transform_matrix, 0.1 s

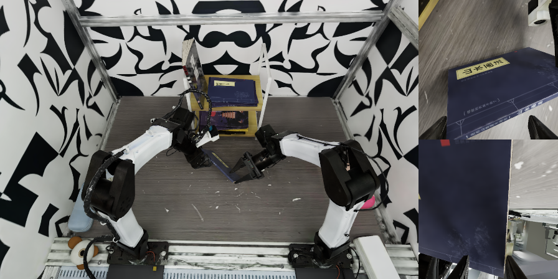R 248 -27 100, -33 81 -49, -88 -45 -17, 36. L 324 90 114, 10 -52 -85, -90 -42 15, 82. Camera -122 45 873, 57 3 -82, 2 -100 -2
right matrix: 0.356 -0.875 -0.327 0.248 -0.372 -0.454 0.810 -0.027 -0.857 -0.166 -0.488 0.100; gripper: 0.036
left matrix: 0.434 -0.896 0.096 0.324 -0.745 -0.417 -0.521 0.090 0.507 0.155 -0.848 0.114; gripper: 0.082

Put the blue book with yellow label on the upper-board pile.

right matrix: 0.361 -0.871 -0.333 0.257 -0.252 -0.435 0.864 -0.023 -0.898 -0.228 -0.376 0.120
left matrix: 0.405 -0.879 0.253 0.319 -0.700 -0.476 -0.532 0.069 0.588 0.039 -0.808 0.122; gripper: 0.078
